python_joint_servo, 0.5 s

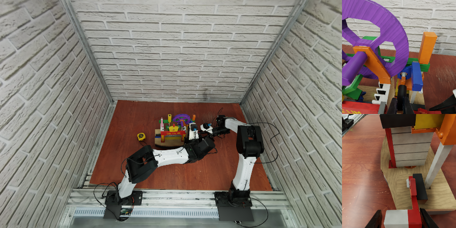R joints 1 121 80 -56 -63 -97, 360 -149 78, -7 89 -45, 100 6 -4, 48. L joints -66 116 83 -6 -70 -38, 337 -66 192, 97 13 -23, 14 -99 2, 8. Camera -107 56 915, 62 -1 -79, 1 -100 2
right.servo_j([0.015, 2.116, 1.394, -0.981, -1.102, -1.685])
right.gripper.move(0.048)
left.servo_j([-1.151, 2.019, 1.446, -0.103, -1.220, -0.666])
left.gripper.move(0.008)

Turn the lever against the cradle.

right.servo_j([0.015, 2.083, 1.400, -0.971, -1.116, -1.674])
right.gripper.move(0.037)
left.servo_j([-1.140, 2.079, 1.361, 0.052, -1.186, -0.641])
